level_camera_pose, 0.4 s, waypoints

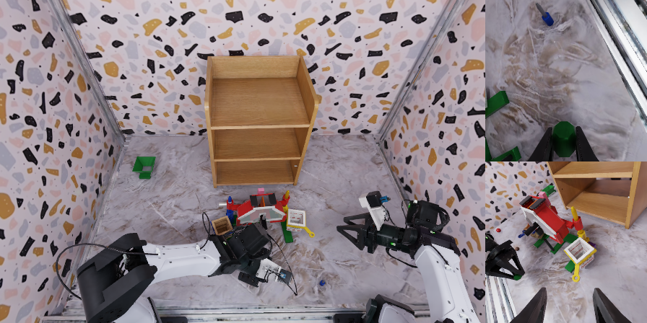R 299 697 357, -76 42 49, 64 33 70, 46. L 92 823 270, 58 81 5, -34 30 -89, 20. Camera 883, 1 77 64, 100 -2 0
R575674339424542549564533570046 L523706318558581505466530411020

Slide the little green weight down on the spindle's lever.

R552680339414548520528510595045 L526696324587550507461575447006
